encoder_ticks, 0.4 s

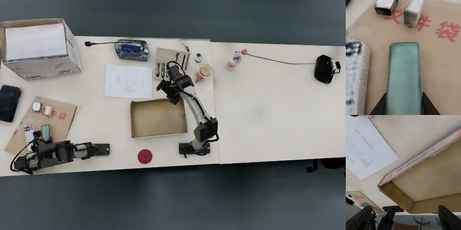R joints 25 104 96 -76 -20 63, 301 -104 173, -5 36 -93, -60 -76 -26, 93. L joints 102 92 40 -38 43 93, 64 558 32, 67 15 -73, 17 -98 -5, 43. Camera 9 8 1331, 15 -14 -98, -1 -99 14
2333,3233,3145,1184,1818,2760,93,3209,3097,2503,1620,2541,3109,43

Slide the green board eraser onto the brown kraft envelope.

2333,3233,3145,1184,1818,2760,94,3212,3117,2485,1620,2589,3115,0
